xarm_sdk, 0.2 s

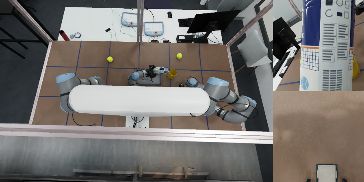R 316 -533 19, 0 1 -100, -77 -63 0, 54. L 498 -211 186, 43 -80 -42, -83 -16 -53, 72. Camera -176 5 1581, 29 1 -96, 2 -100 0
right.set_servo_cartesian([316.2, -532.8, 18.6, -179.8, 0.3, -50.6])
right.set_gripper_position(528)
left.set_servo_cartesian([498.1, -211.0, 186.2, -128.5, -47.0, -121.4])
left.set_gripper_position(700)

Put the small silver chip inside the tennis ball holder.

right.set_servo_cartesian([316.2, -532.9, 14.7, -179.8, 0.3, -50.6])
right.set_gripper_position(526)
left.set_gripper_position(312)
